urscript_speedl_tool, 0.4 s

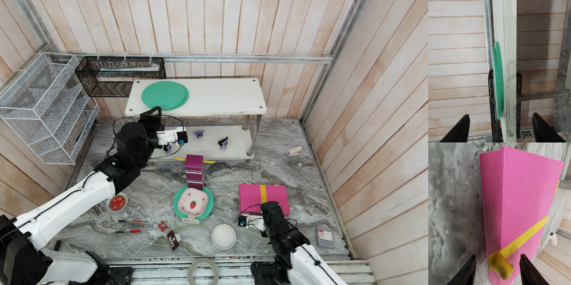R 216 845 328, 5 74 67, 2 -67 74, 49. L -175 524 527, 16 11 98, -3 99 -11, 69. Camera 882, 1 78 63, 100 -1 0

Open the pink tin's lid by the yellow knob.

speedl(in_tool([-0.007, -0.002, 0.012, 0.05, -0.03, -0.01]), a=5) # right
rq_move(117) # right
speedl(in_tool([0.003, 0.004, 0.001, -0.02, 0.01, 0.00]), a=5) # left
rq_move(64) # left
